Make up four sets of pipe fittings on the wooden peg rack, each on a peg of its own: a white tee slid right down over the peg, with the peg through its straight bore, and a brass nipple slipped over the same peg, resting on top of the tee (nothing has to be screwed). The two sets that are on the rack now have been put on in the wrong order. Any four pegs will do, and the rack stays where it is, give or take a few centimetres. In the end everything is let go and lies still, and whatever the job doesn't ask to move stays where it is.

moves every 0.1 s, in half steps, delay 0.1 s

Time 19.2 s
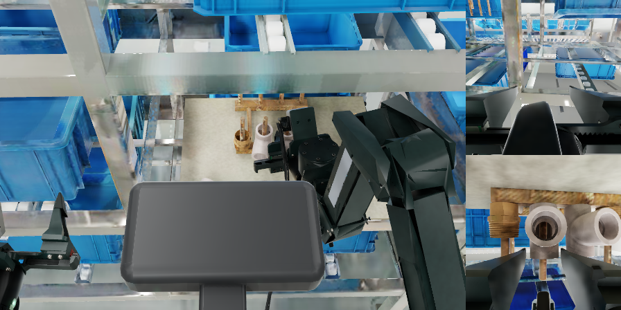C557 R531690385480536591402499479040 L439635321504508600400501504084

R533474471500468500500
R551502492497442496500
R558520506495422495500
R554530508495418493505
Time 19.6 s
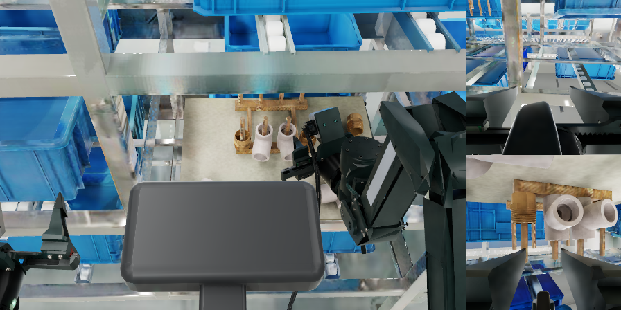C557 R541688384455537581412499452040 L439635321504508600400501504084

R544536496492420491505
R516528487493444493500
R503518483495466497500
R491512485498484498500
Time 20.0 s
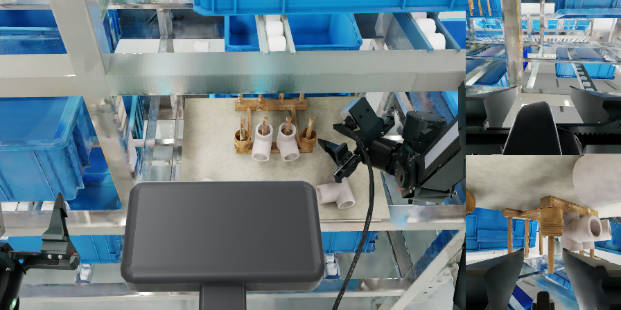C557 R548692385431542560434499425045 L439635321504508600400501504084

R494504491498492500500
R497502496
hold
hold
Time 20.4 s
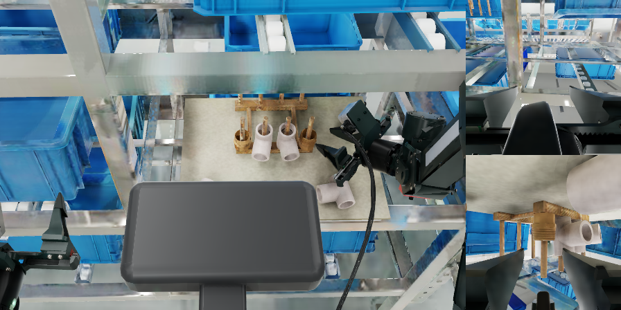C557 R548693384430542558436499423045 L439635321504508600400501504084

R497500496
hold
hold
hold
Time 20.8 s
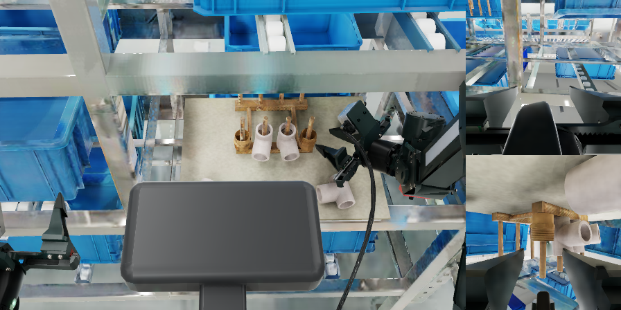C557 R548693384429542557437499423045 L439635321504508600400501504084

hold
R490508510
R478516522
R465528531
R462530536
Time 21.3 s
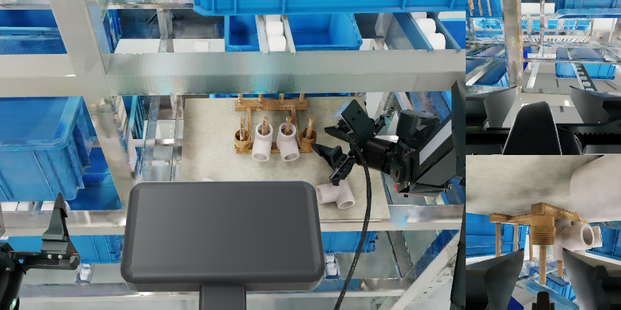C557 R544695387428542556438499421045 L439635321504508600400501504084

R471526530
R480518524
R493510516
R498506509
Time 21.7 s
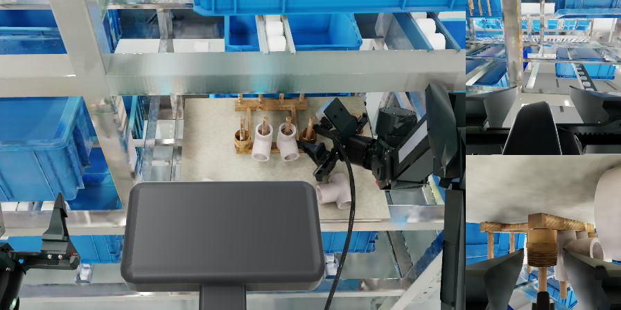C557 R539699391428542556438499422045 L439635321504508600400501504084

R499502504
hold
hold
R501502504
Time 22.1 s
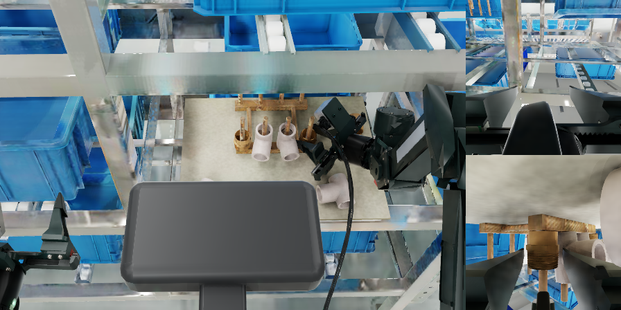C557 R539699391429542556438499422045 L439635321504508600400501504084

R500502502500504500476
R500502500500502500476
R500502500500500500486
R500500500500500500487
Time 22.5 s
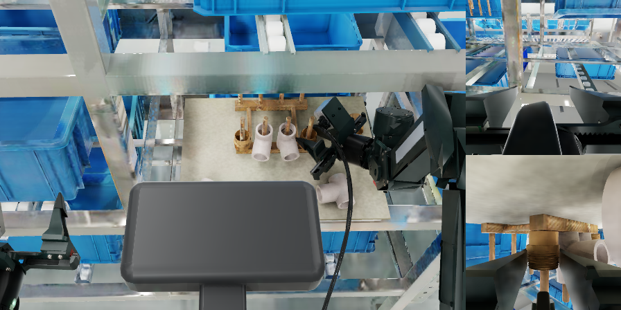C557 R539699392429542557437499423034 L439635321504508600400501504084

R500500500500500500487
R502502498
R500474500
R500446502
R499406504
R499382506
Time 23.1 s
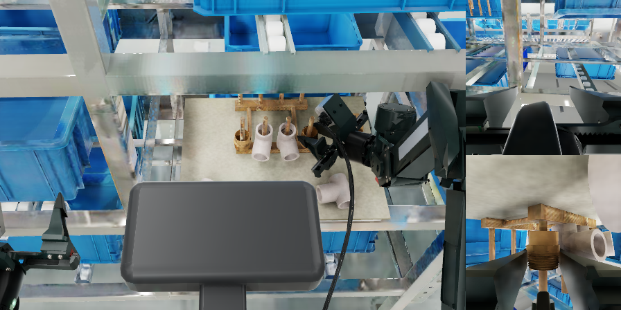C557 R539694391430543557436498423034 L439635321504508600400501504084

R498388500
R499402494
R496440491
R497466492
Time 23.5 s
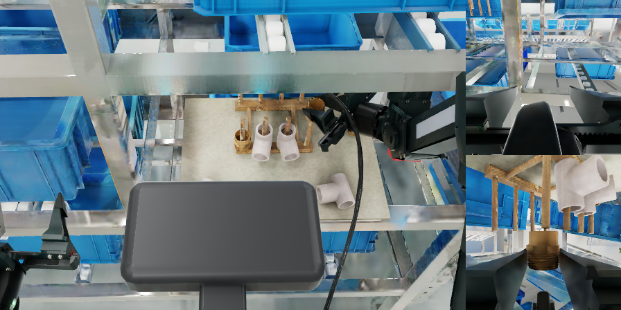C557 R539673392430542558436500423034 L439635321504508600400501504084

R491488496498512500490
R486492501500522500490
R467488508504554501490
R457484510507580503490
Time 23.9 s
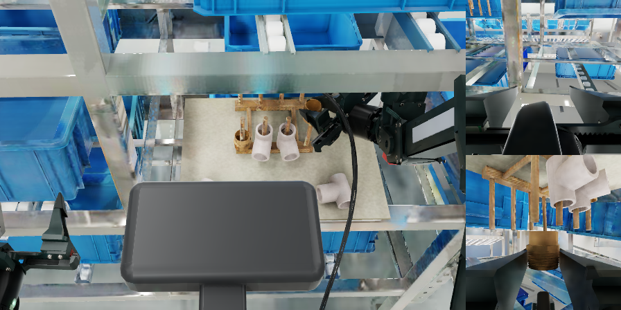C557 R537676389440546566425498434034 L439635321504508600400501504084

R458482514509580504490
R468482516509572506490
R499486516509546504490
R508492511505520503490
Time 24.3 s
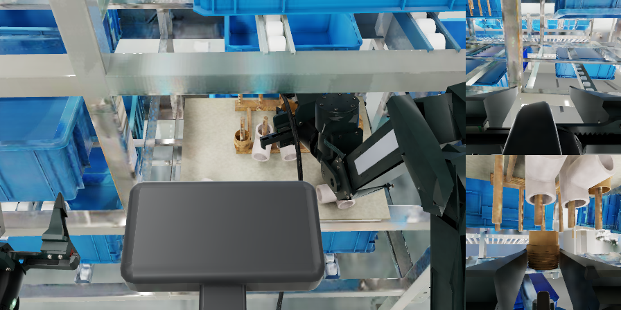C557 R528676390472544585405500469034 L439635321504508600400501504084

R512490510505506503490
R508488509505504503490
R501486508505502503490
R501486508506502501490
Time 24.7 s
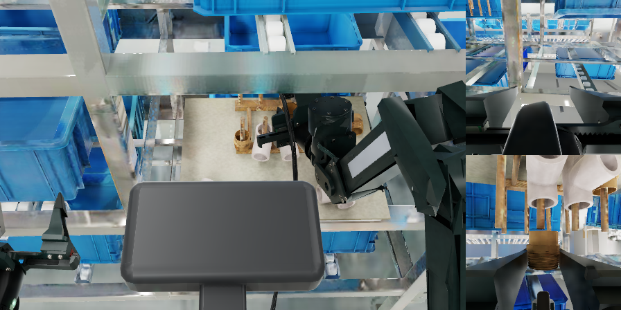C557 R529677390473544586404499471034 L439635321504508600400501504084

R501486508506502501490
R501488506
R501492504
R500496502
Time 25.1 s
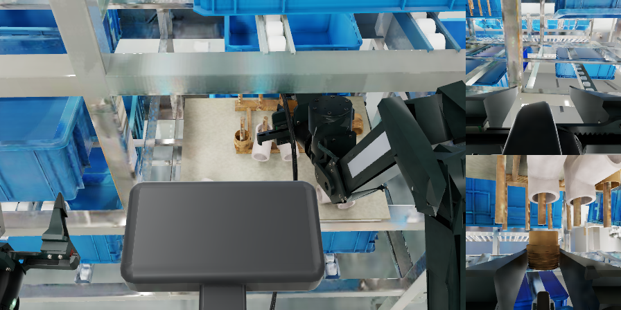C557 R529675391474542587404499471034 L439635321504508600400501504084

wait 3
R500504500
R500510500
R500516498
R500520498
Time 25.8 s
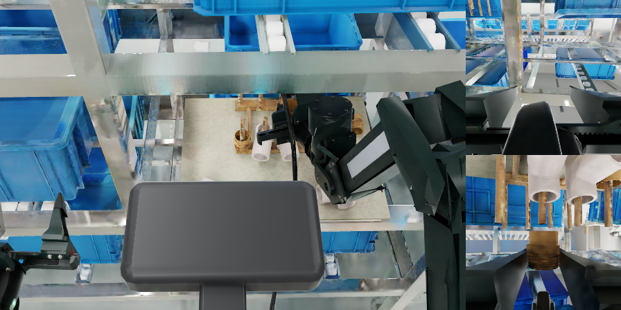C557 R529676391474542587404499472034 L439635321504508600400501504084

R500518498
R500520498
R500518498
R500518498
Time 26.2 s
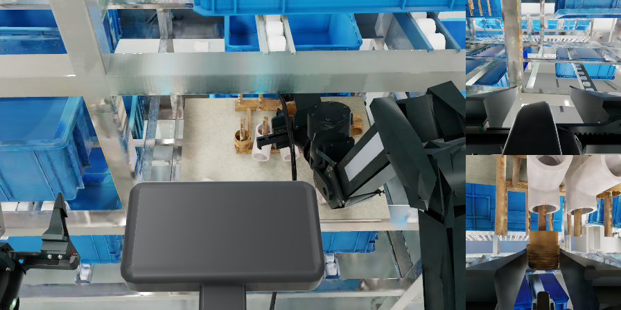C557 R530679391474542587404499472034 L439635321504508600400501504084

R500518498
R500518498
R498518498
R498518500
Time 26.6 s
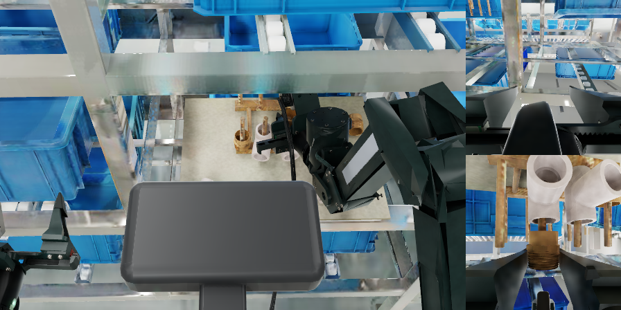C557 R530682391474542587404499472034 L439635321504508600400501504084

R500516498
R500510498498500500514
R500504498500500500507
R500504498
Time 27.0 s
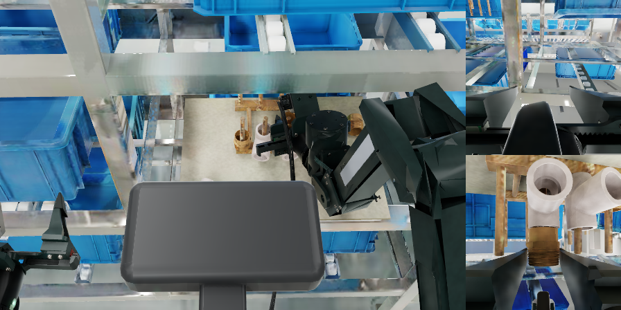C557 R529683391474541588404499472043 L439635321504508600400501504084

R499508496
R499512494
R501510494
R499508494
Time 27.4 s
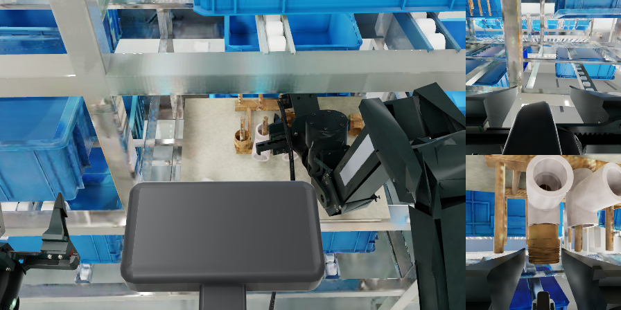C557 R529683391474541588404499472041 L439635321504508600400501504084

R500506498
hold
hold
hold
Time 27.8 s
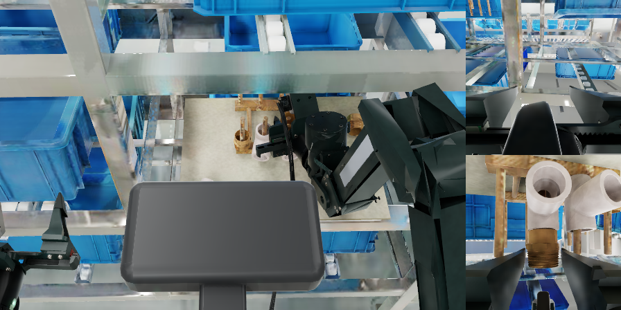C557 R529684391474542587404499472041 L439635321504508600400501504084

hold
R504492487 L527516501487508506500
R507484472 L551532501476516511500
R512464457500500502500 L577548500463524519494
R517448448501502504500 L587552500458528524494
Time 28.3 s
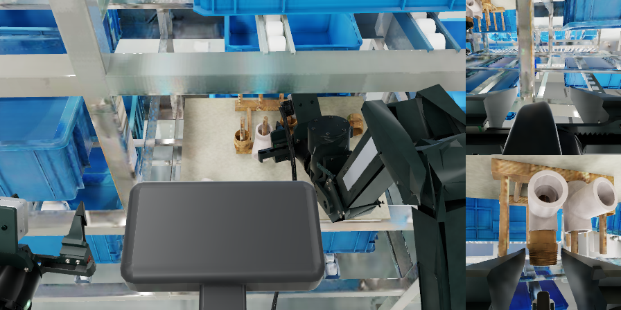C557 R531682385474543586404499472041 L448642321514524596401496515082

R523456449488512525500 L594554503458530528492
R530474454475524541500 L593548507462530527495
R538500462461540562506 L591542530477524519494
R539516468453548574506 L589538551492518510500
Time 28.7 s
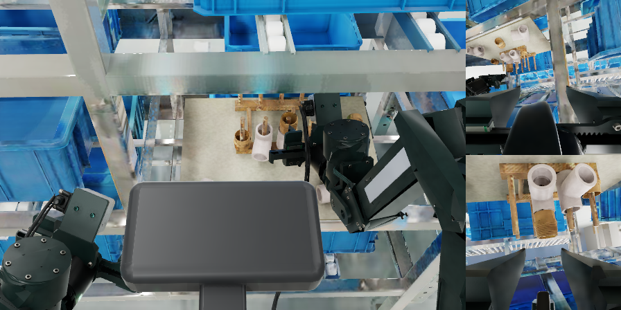C557 R536676377476548584404476487043 L467656321526554580409486539073

R541522468449556579509 L587530575506512499494
R540520466449560577506 L588520591517508493495
R539518466453564574508 L591520597519508490494
R541518468454568572506 L593520597518508488500
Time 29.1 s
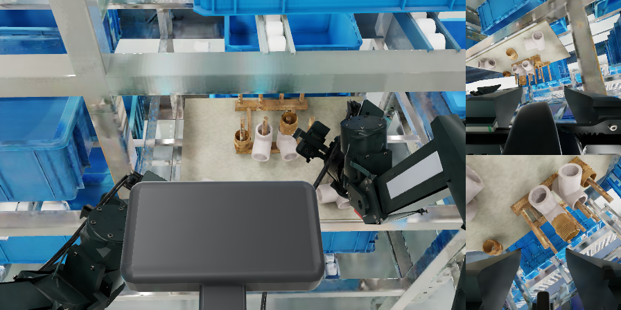C557 R542679371479561576424440527053 L480665333530555578412484545067

R541516468456572567508 L585528594514508489494
R541516468455574565506 L578536591510508490495
R539516468456578561508 L561544597504510489493
R541516468458582559505 L545552601498510490495
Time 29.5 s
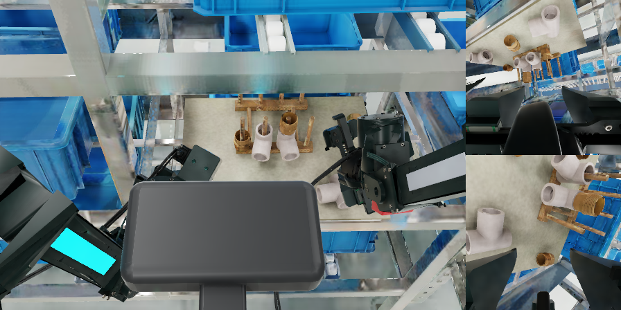C557 R550683365484575564482434573064 L496674353537548580413486548058

R540516466459586554508 L534558606494510491494
R542516466459588552506 L533562602490510490500
R542516464460590548508 L527566593488510492493
R542516464462592546505 L524566585486510492495
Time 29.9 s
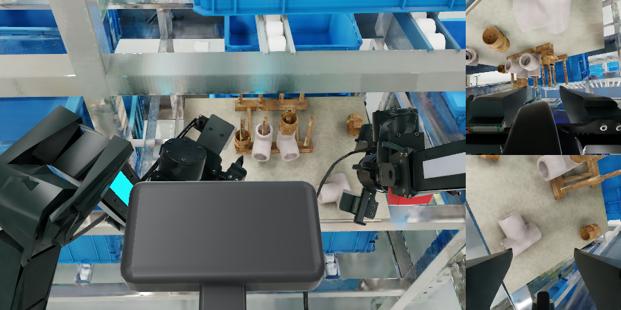C557 R557685360490585551543458580074 L502684373544548576415494553051

R538516464465590539508 L516548554491508496500
R536516465466586535506 L509530525494504499500
R525512473475560521505 L507516507
R517508481484536511500 L504510501
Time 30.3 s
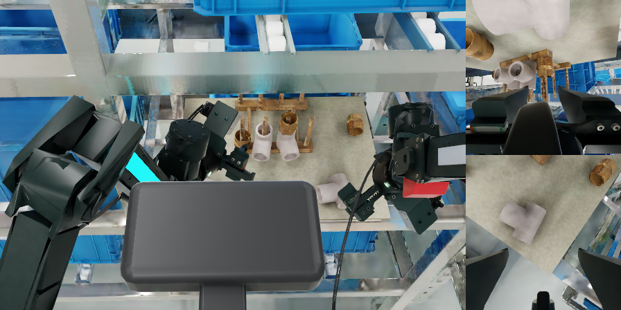C557 R564687356493592538584484552082 L504689381547550573416498555049

R506504489492516503500 L502510498
R507502493496508501500 L502510498
R505502493 L502510498
R505502493 L502512498
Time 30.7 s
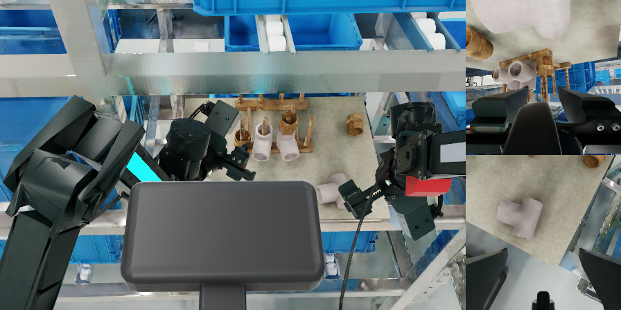C557 R564687356494593537587487547083 L504689381547550573417498555049

R505502493 L502508500
R505502493 L502504500
R503500493
R501500496
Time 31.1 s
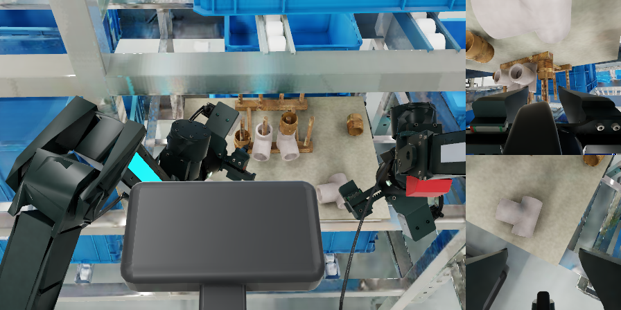C557 R564688355495593536587487547083 L505690381547551572417498555049

hold
hold
hold
L506510513
L515520526
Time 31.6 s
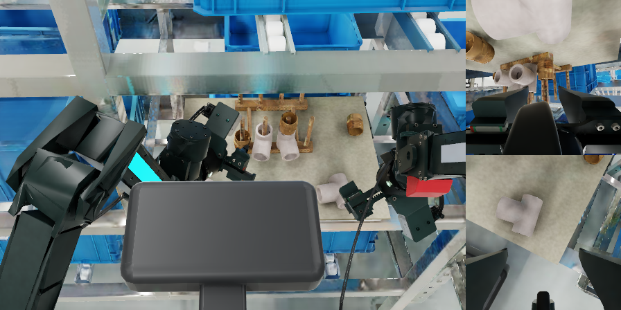C557 R565688355495593536587487547083 L505691382547550572417498555049

L520530533498498500500
L521536537
L518530531
L510526523
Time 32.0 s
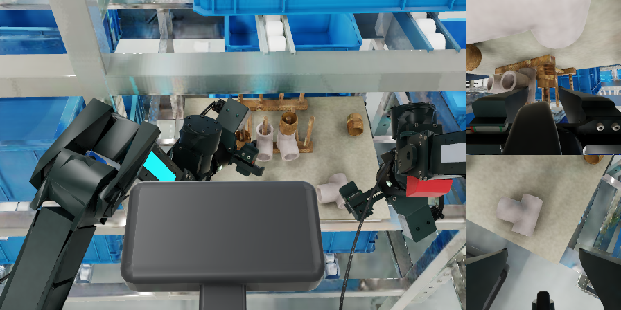C557 R565688355495593536587487547083 L510697388547551572417498556049

L506514511
L503508504
hold
hold
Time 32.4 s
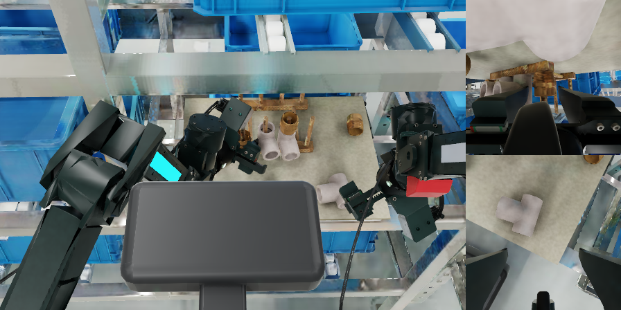C557 R565688355495593536587487547083 L510698390546551572416498555049

hold
hold
L502500498500500498473
L500500498500500498473
L500500500500500500484
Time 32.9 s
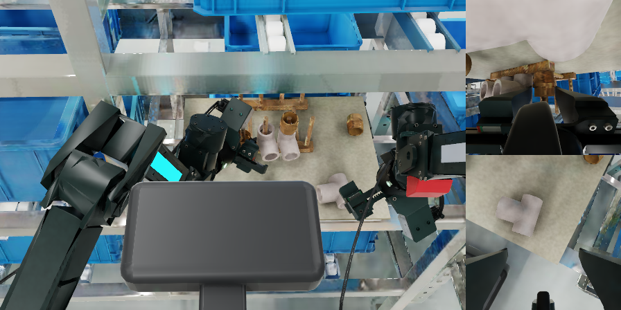C557 R565688355495593536587487547083 L511698390547550573417498555032

L496504499498500500490
L496502501500500500490
L496502499500500500490
hold
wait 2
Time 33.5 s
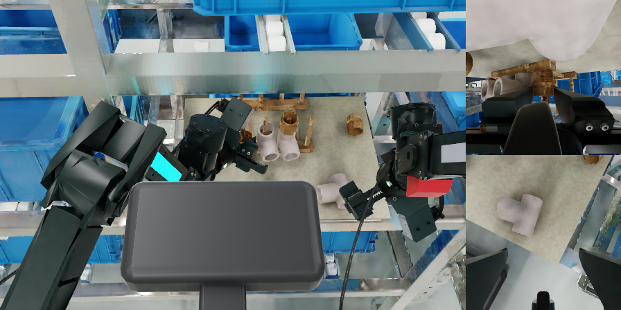C557 R565688355495593536587487547083 L511698390547550572417499555032

L496476503
L497452505
L499416508
L505382513
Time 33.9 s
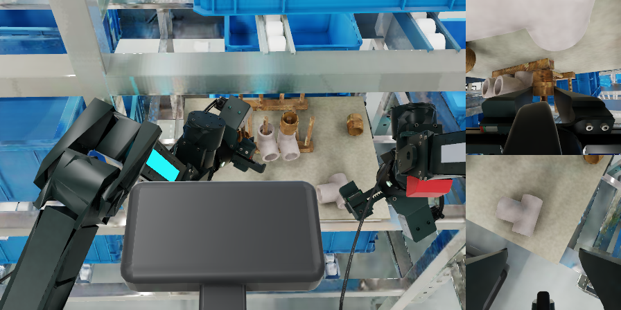C557 R565688355495593536587487547083 L509693389546553571416499555032

L506378509
L502390502
L499424496
L499446496
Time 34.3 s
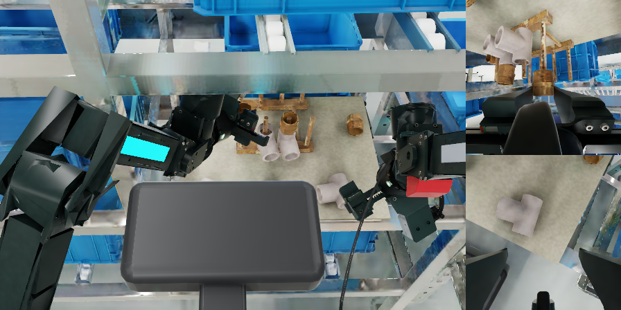C557 R565688355495593536587487547083 L510674390546552572416499555032

L506472499
L513482502504504499490
L537484503504516499490
L560484505506526497490
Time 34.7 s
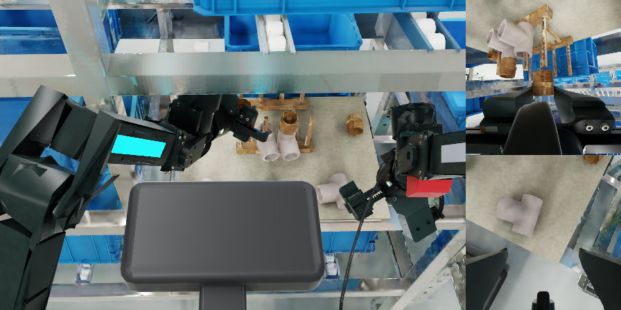C557 R565688355495593536587487547083 L511673389548553570418499557032

L565492500504530497490
L558500497504528499490
L535498500504516499490
L518494501506508499490
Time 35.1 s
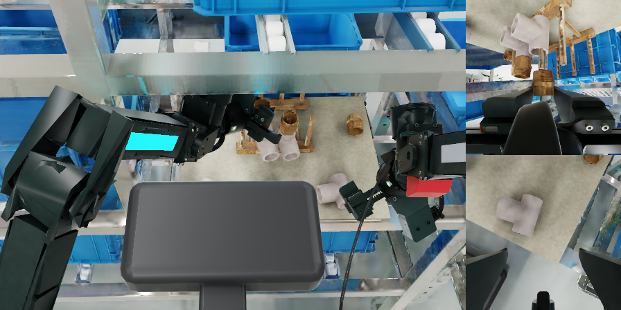C557 R565688355495593536587487547083 L519675389558553562427499569032

L509488504506502497490
L509486506506502497490
L509484506506502497490
L509484504506502497490
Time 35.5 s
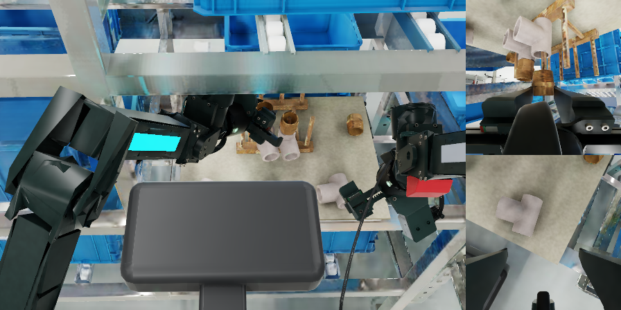C557 R565688355495593536587487547083 L519675389558553562427499569032

L509484504506502497490
L509484504506502497490
L507486505
L505490503
L502494502
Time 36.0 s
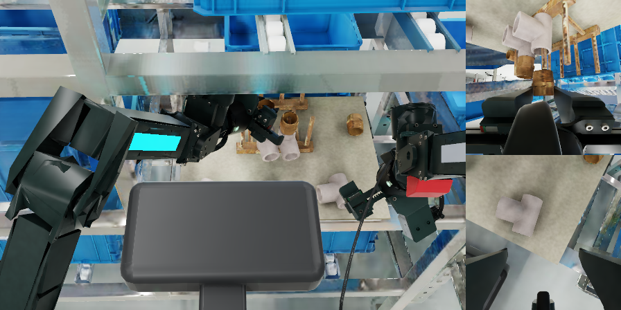C557 R565688355495593536587487547083 L520674389559552562428499569032

L502496500
L502496500
hold
hold
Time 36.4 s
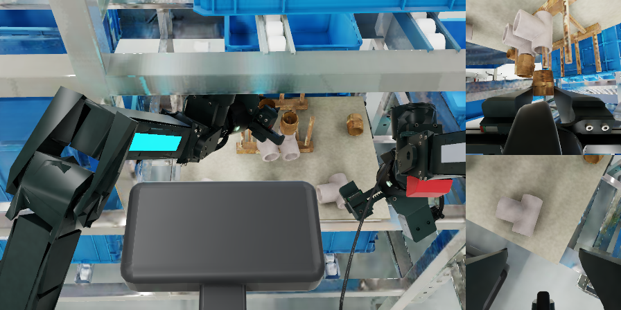C557 R565688355495593536587487547083 L521674389559551562428499569032

hold
L500502502
L502508502
L502514502
L502522498
L500524498
L500524498
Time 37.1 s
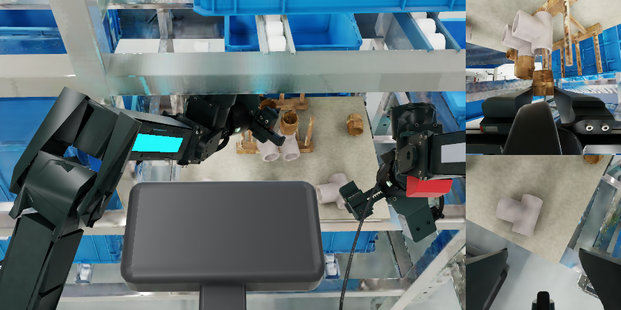C557 R565688355495593536587487547083 L521675390560550563428498570032

L498524498
L499524496
L499524496
L497526496
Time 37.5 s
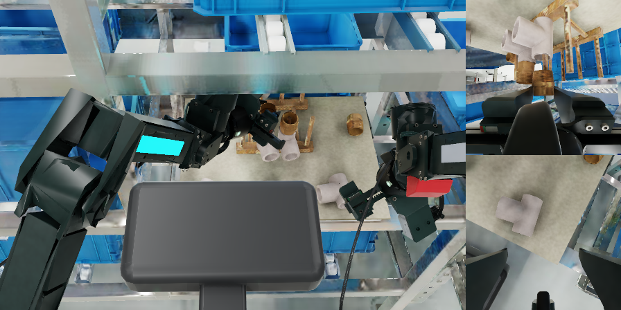C557 R565688355495593536587487547083 L521678390560550563428498570032

L497528496
L497524496
L497516496498498500514
L498510498498498500507
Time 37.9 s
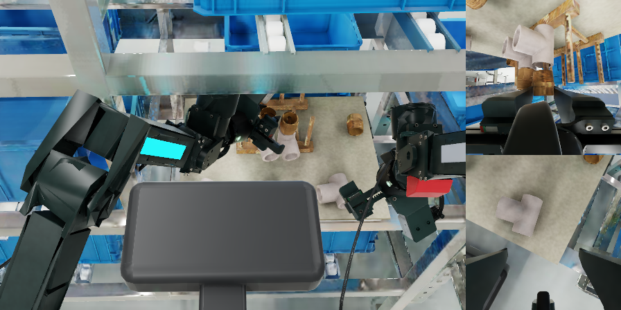C557 R565688355495593536587487547083 L521680389560550563428498570035

L498510498
L495514497
L495514497
L495514497
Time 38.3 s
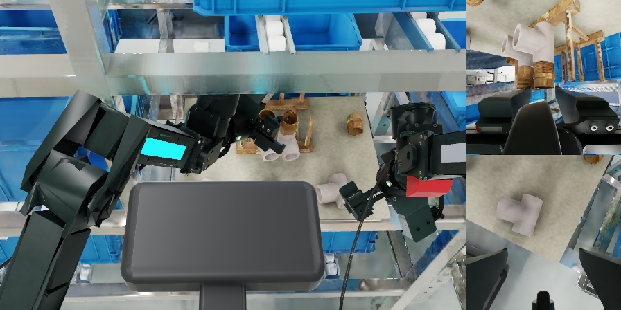C557 R565688355495593536587487547083 L522680390560549563428498570039

L495512497
L497508496
L498504498
hold
